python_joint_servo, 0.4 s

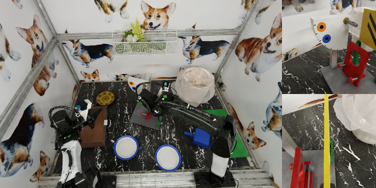R joints 53 107 105 -67 52 67, 354 -56 259, 75 -30 -58, -38 -93 -1, 5. L joints 27 58 33 10 72 15, 292 274 268, 69 -71 -9, -72 -70 0, 0. Camera -128 69 894, 63 -1 -77, -3 -100 -1
right.servo_j([0.922, 1.869, 1.834, -1.177, 0.910, 1.166])
right.gripper.move(0.005)
left.servo_j([0.470, 1.010, 0.571, 0.178, 1.249, 0.255])
left.gripper.move(0.000)

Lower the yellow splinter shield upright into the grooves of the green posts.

right.servo_j([0.921, 1.861, 1.769, -1.127, 0.910, 1.163])
right.gripper.move(0.000)
